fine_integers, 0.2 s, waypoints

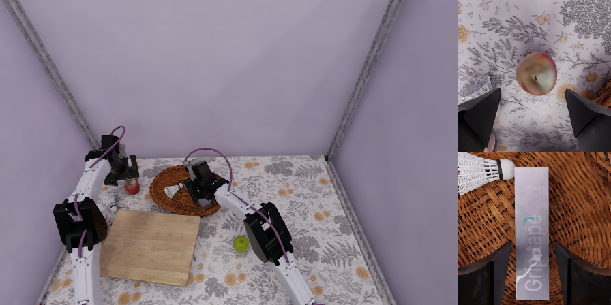R 515 72 57, 59 45 -67, 61 -79 0, 56. L 560 387 93, 47 14 -87, 27 -96 0, 82. Camera -75 -62 885, 71 0 -71, -2 -100 -1
51484,7211,5720,-25100,-8513,-11261,5627,56003,38663,9301,-29424,-4105,-7700,8160

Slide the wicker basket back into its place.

50525,6670,8961,-25064,-8479,-11249,5628,55822,38607,8209,-29437,-4133,-7394,8144
